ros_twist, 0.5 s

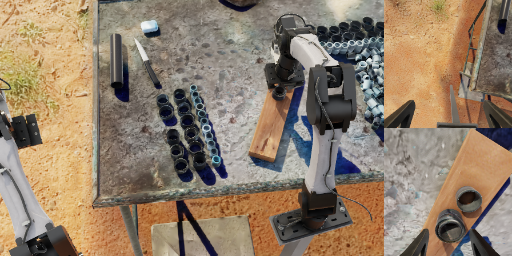R 392 -366 65, 11 -2 -99, -15 -99 0, 55. L 281 362 295, 46 1 -89, 3 -100 0, 92. Camera -361 130 1255, 50 -15 -86, -28 -96 0

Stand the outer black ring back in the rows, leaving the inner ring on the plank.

right_twist: {linear: {x: 0.000, y: 0.000, z: 0.000}, angular: {x: 0.00, y: -0.01, z: 0.00}}
right_gripper: {position: 0.054}
left_twist: {linear: {x: 0.000, y: 0.000, z: 0.000}, angular: {x: 0.00, y: 0.00, z: 0.00}}
left_gripper: {position: 0.092}
